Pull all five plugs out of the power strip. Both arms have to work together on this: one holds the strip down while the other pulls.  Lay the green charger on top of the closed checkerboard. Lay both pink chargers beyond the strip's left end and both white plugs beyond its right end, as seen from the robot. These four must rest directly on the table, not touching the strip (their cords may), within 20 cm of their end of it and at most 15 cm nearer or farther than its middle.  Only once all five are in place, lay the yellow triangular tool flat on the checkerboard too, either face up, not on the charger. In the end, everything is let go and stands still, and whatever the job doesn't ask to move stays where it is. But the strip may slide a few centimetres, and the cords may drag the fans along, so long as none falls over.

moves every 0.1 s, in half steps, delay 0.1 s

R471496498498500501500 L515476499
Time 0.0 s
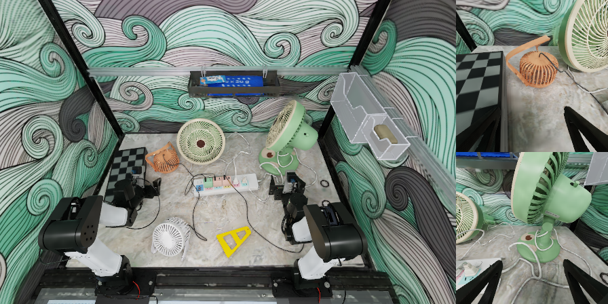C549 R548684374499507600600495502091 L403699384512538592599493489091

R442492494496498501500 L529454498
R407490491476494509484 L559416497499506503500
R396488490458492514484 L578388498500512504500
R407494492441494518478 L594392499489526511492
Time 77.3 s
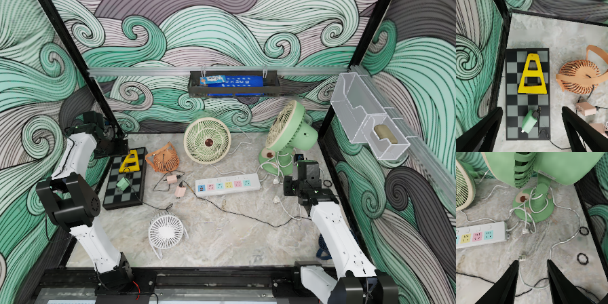C549 R552675361501572569600500499042 L372673400493589545599499516084

hold
hold
hold
hold
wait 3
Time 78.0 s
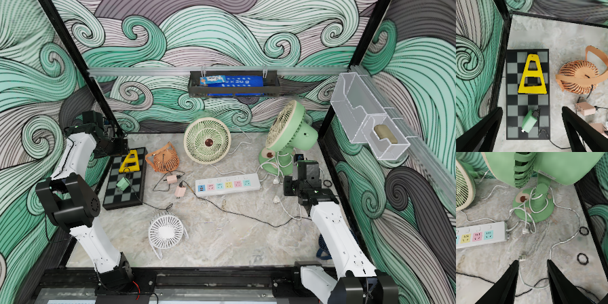C549 R552675361501572569600500499042 L372672400493589545599500516084

done
